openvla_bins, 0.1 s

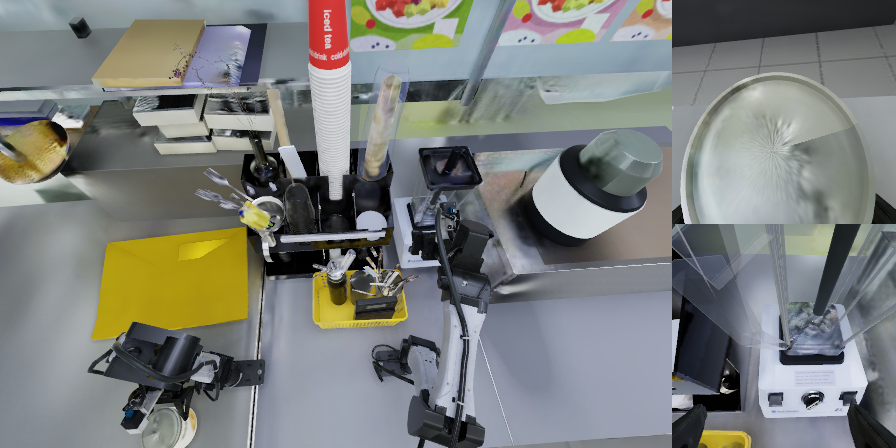R 256 24 755, -2 -40 92, 100 -4 1, 92. L -442 508 743, 14 99 8, -99 14 7, 92. Camera 974, -1 -53 -85

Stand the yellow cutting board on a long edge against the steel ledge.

128 128 128 128 128 128 255 122 118 115 128 129 127 255
